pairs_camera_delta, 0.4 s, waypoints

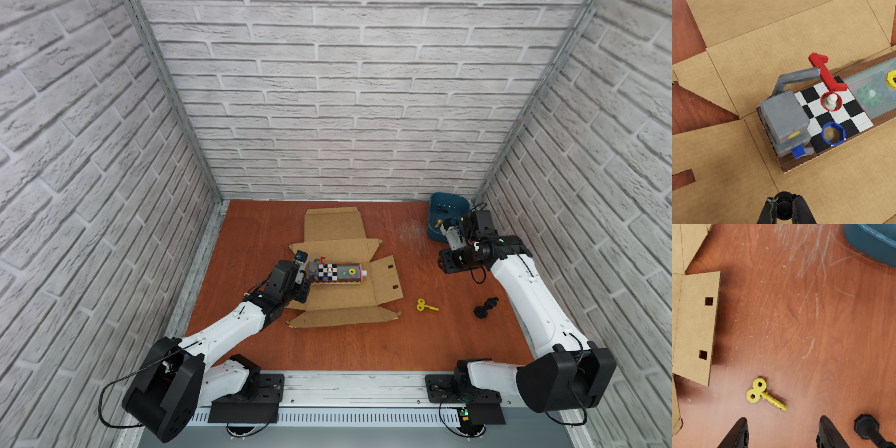R 330 114 808, -9 25 96, 98 -14 12, 41. L -104 180 880, 27 -10 96, 92 30 -23, 8. Camera 901, 1 -63 -78

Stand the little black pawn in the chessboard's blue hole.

R: position x=+0 y=+0 z=+0 grip=+1 | L: position x=+48 y=-16 z=+12 rotation rx=+0.0 ry=+2.9 rz=+3.7 grip=-3
